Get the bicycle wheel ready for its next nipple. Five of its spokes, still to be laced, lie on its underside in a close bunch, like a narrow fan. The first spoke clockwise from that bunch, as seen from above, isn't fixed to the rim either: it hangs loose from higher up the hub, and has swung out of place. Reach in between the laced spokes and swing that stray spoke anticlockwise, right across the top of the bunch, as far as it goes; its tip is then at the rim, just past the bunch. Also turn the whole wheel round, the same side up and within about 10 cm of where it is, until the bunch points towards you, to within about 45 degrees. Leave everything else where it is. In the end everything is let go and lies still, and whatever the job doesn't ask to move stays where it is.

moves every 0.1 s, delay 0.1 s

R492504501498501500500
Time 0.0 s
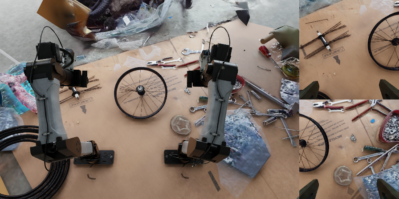C561 R558653359498589546600502502092 L423655359501589546600499499092

R484507502497501501500
R473513504494503501494
R468517504492506502494
R467519505491508502500
R468520505491510501495
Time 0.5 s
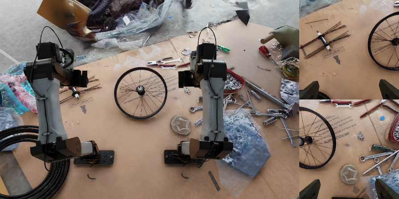C561 R545658360495592539600503505087 L423655359501589546600499499092

R468519505491510501495
R468519505491510501500
R468519506492511500495
R467519507492510500495
R467517508493510500500
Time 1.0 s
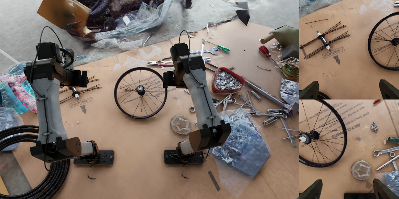C561 R530667362497597525600504499079 L423655359501589546600499499092

R466516509494510501495
R465513511495510501495
R465511512495509501500
R464512513495509501495
R463513513495509501495
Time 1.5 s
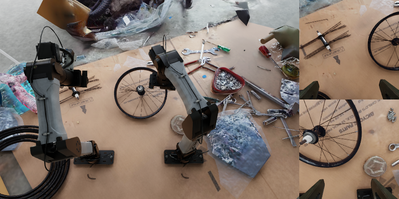C561 R515677364500599512600501491072 L423655359501589546600499499092

R463514513495508501500
R465514513495508502500
R469513512495507502500
R474510510496506503500
R477507509498505503500
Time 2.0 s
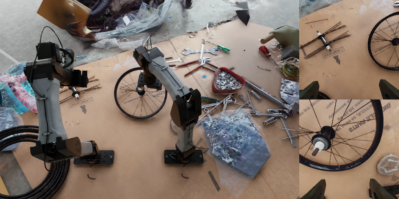C561 R503685368502600503599499485070 L423655359501589546600499499092

R480505507498504503500
R483502506499503503500
R486502506499503502500
R488502506499502502500
R489502507
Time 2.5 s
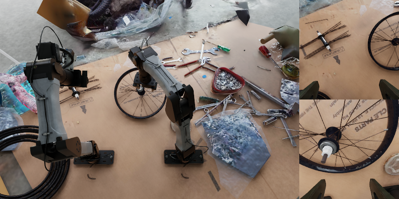C561 R498688370501600500598499481070 L423655359501589546600499499092

R489503506499502502500
R489503506
R489502506
R490500504
R492498504
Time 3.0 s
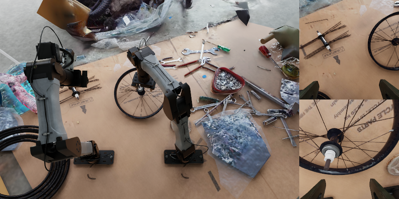C561 R497690371502600498598498480070 L423655359501589546600499499092

R493497503
R493497503
R493497503
R493497503
R493497503
R493498503
R494498503
R494498502
R494498502
R494498502
R494498502
R494498502
R489502507
R484506511
R482511514500500502495
R483511513500500502495
